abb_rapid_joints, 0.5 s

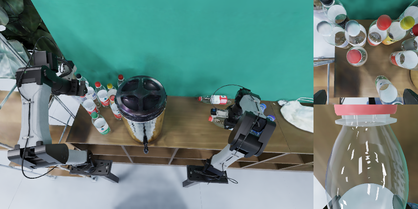R joints -24 98 71 -65 2 -98, 269 -436 374, -4 -3 -100, 96 -27 -3, 62. L joints 14 78 98 -83 6 11, 282 359 594, 46 0 -89, 2 -100 1, 92. Camera -130 -30 1155, 54 1 -84, 5 -100 2
T_ROB_R: MoveAbsJ [-24.0,98.0,71.2,-64.5,2.1,-98.2], vmax, fine, tool0;
T_ROB_R: g_MoveTo 61.8;
T_ROB_L: MoveAbsJ [13.6,78.0,98.0,-83.0,6.4,11.0], vmax, fine, tool0;
T_ROB_L: g_MoveTo 92.2;

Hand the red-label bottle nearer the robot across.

T_ROB_R: MoveAbsJ [-24.0,97.7,71.8,-64.6,2.3,-98.1], vmax, fine, tool0;
T_ROB_R: g_MoveTo 59.3;
T_ROB_L: MoveAbsJ [13.0,77.6,97.8,-83.1,6.1,10.7], vmax, fine, tool0;
